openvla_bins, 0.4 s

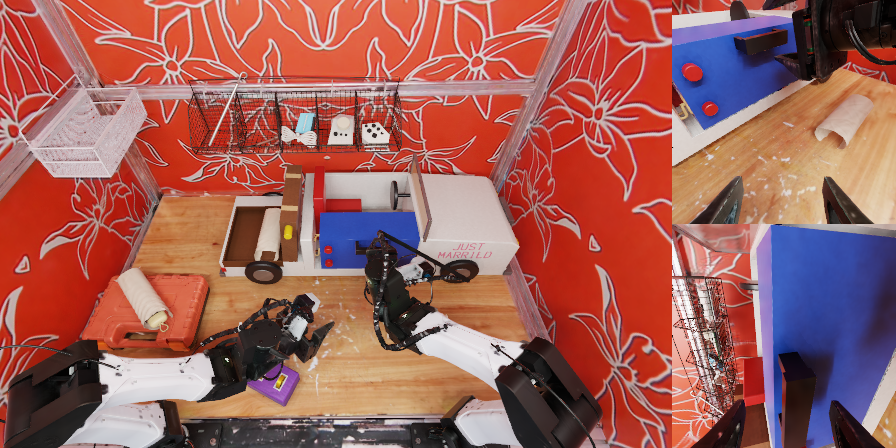R 100 68 839, -2 -55 83, 4 83 55, 62. L -34 210 781, 68 -31 66, 70 54 -46, 56. Camera 874, -1 -65 -76

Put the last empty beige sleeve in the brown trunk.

139 128 103 122 128 120 173 144 141 138 116 127 155 242
